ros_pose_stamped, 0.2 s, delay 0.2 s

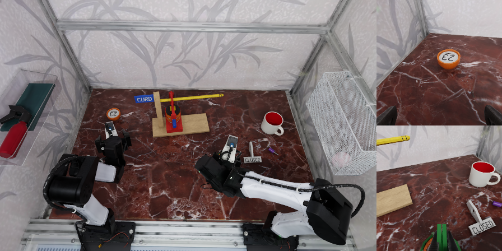R 276 -148 173, 90 -27 -34, -30 -95 -2, 9. L 380 348 96, 87 39 -30, 37 -92 -11, 96. Camera -146 6 945, 57 0 -82, 2 -100 1
right_pose: {position: {x: 0.2759, y: -0.1482, z: 0.1732}, orientation: {x: 0.808, y: -0.130, z: 0.569, w: 0.076}}
right_gripper: {position: 0.0090}
left_pose: {position: {x: 0.3797, y: 0.3484, z: 0.0961}, orientation: {x: -0.798, y: -0.122, z: -0.569, w: 0.155}}
left_gripper: {position: 0.0957}

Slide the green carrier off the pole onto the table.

right_pose: {position: {x: 0.2738, y: -0.1532, z: 0.1707}, orientation: {x: 0.811, y: -0.125, z: 0.565, w: 0.088}}
right_gripper: {position: 0.0000}
left_gripper: {position: 0.0958}
